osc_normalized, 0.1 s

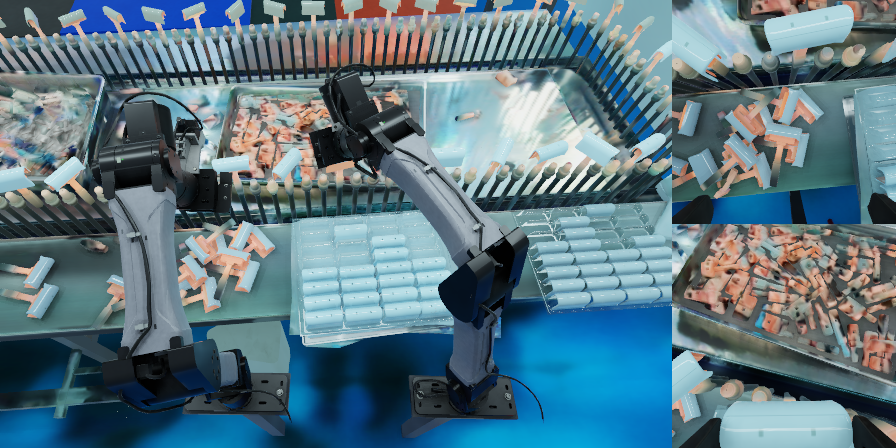R 424 31 301, 64 21 -74, 32 -95 1, 77. L 279 273 315, 47 -2 -89, 0 -100 2, 92. Camera -142 28 907, 53 1 -85, 2 -100 0

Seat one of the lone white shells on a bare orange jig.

[0.001, 0.001, -0.028, -0.003, -0.007, -0.004, -0.53, 0.000, 0.000, 0.000, 0.000, 0.000, 0.000, -1.00]
